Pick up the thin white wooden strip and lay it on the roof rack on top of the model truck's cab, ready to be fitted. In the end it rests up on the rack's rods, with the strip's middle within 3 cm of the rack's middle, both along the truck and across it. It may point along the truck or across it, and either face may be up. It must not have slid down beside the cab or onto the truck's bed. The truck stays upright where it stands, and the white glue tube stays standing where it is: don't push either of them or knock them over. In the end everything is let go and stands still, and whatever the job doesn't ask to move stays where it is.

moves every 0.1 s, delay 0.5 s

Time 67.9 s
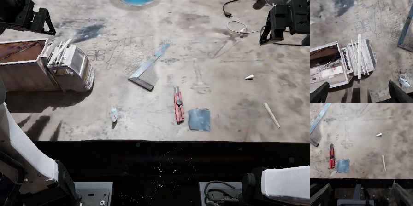C554 R572566338496589545600502505092 L418577368509587548598500481091

done
